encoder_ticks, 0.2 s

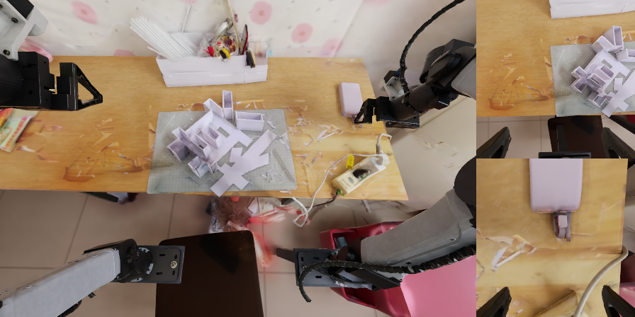R joints -24 111 85 -53 -8 -18, 386 -393 820, 25 4 -97, -8 -100 -6, 93. L joints 13 76 99 -85 8 12, 271 287 1046, 47 -3 -88, -3 -100 3, 92. Camera 56 -1 1291, 40 1 -92, 2 -100 -1
1780,3305,3021,1449,1961,1846,93,2194,2918,3170,1079,2139,2184,92

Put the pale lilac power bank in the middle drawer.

1820,3355,3114,1521,1975,1897,93,2194,2918,3170,1079,2139,2184,93
